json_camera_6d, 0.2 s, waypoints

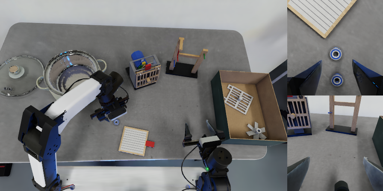R 224 123 786, -17 -75 65, 99 -10 13, 87. L -131 94 824, 9 61 79, -86 45 -25, 51. Camera 852, 6 -42 -90
{"right": {"position": [0.224, 0.123, 0.786], "rotation": [0.032, -0.658, -0.752, 0.986, -0.104, 0.133], "gripper": 0.087}, "left": {"position": [-0.131, 0.094, 0.824], "rotation": [0.506, 0.653, -0.563, -0.858, 0.446, -0.253], "gripper": 0.051}}

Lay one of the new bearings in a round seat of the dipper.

{"right": {"position": [0.224, 0.123, 0.786], "rotation": [0.032, -0.658, -0.753, 0.986, -0.104, 0.133], "gripper": 0.087}, "left": {"position": [-0.129, 0.097, 0.831], "rotation": [0.504, 0.656, -0.562, -0.859, 0.446, -0.250], "gripper": 0.050}}
